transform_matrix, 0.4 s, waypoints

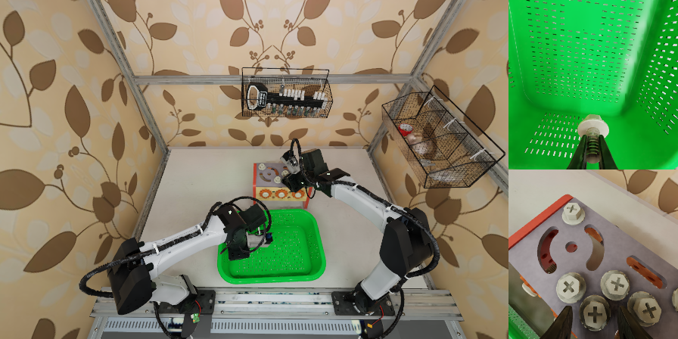R 411 -65 176, 54 46 -71, 64 -77 0, 43. L 142 118 113, 3 -3 -100, -99 -17 -3, 12. Camera -112 57 875, 63 2 -77, 1 -100 -1
right matrix: 0.545 0.642 0.539 0.411 0.452 -0.767 0.456 -0.065 0.706 -0.005 -0.708 0.176; gripper: 0.043
left matrix: 0.168 -0.985 0.033 0.142 -0.985 -0.169 -0.035 0.118 0.040 -0.026 -0.999 0.113; gripper: 0.012

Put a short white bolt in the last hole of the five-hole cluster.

right matrix: 0.604 0.647 0.465 0.406 0.424 -0.755 0.499 -0.070 0.674 -0.104 -0.731 0.214
left matrix: 0.124 -0.975 0.186 0.167 -0.972 -0.158 -0.177 0.104 0.202 -0.159 -0.966 0.143; gripper: 0.000
